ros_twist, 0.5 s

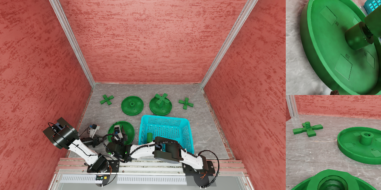R 223 221 96, 98 17 -13, 17 -99 2, 40. L 174 334 22, 34 -83 -44, -52 -56 65, 1. Camera -110 55 878, 63 0 -77, 0 -100 0

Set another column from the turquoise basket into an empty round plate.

right_twist: {linear: {x: -0.009, y: -0.003, z: -0.010}, angular: {x: 0.04, y: -0.14, z: 0.00}}
right_gripper: {position: 0.000}
left_twist: {linear: {x: 0.000, y: -0.001, z: 0.000}, angular: {x: 0.00, y: 0.00, z: 0.00}}
left_gripper: {position: 0.001}
